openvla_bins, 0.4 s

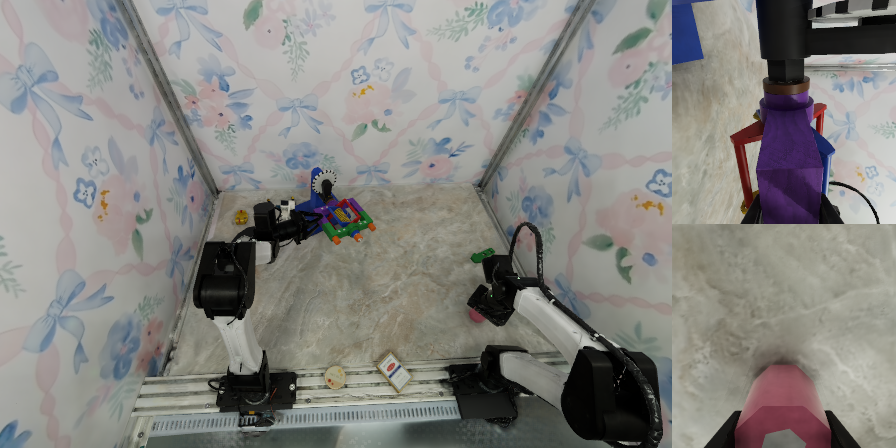R 440 260 838, 17 47 87, 71 55 -43, 46. L -57 -13 899, 84 -29 46, 16 -68 -72, 28. Camera 859, 1 -62 -78

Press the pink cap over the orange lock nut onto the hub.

125 105 119 139 132 126 1 128 128 128 128 128 128 61
